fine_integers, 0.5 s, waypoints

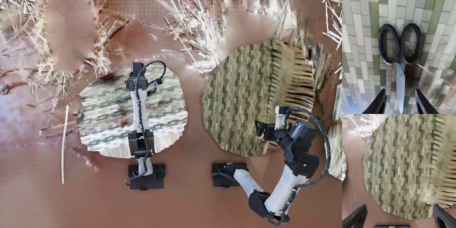R 275 -278 306, 46 0 -89, -1 -100 -1, 93. L 430 268 46, 0 0 -100, -93 -38 0, 42. Camera 314 222 1143, 0 -10 -99, 1 -99 10
27544,-27790,30636,-30467,200,-7492,9320,42978,26763,4649,26049,-17534,-50,4240

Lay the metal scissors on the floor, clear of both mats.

27543,-27785,30645,-30464,200,-7496,9320,42750,26868,1083,25978,-17649,-273,4202
